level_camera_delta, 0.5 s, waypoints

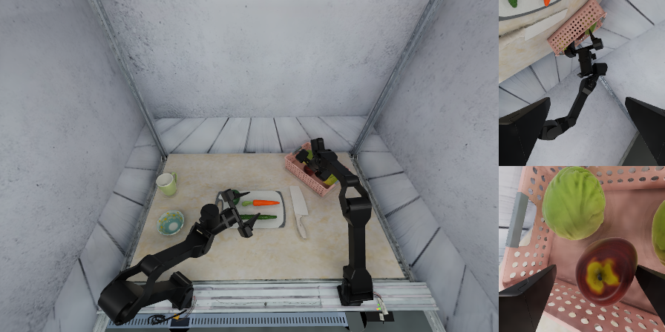R 313 827 707, 1 85 53, 74 35 -57, 86. L 8 685 402, 80 9 59, -43 -59 68, 86. Camera 902, 0 76 66, 100 1 0

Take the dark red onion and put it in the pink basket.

R503413473500500500501 L500501500500499501500
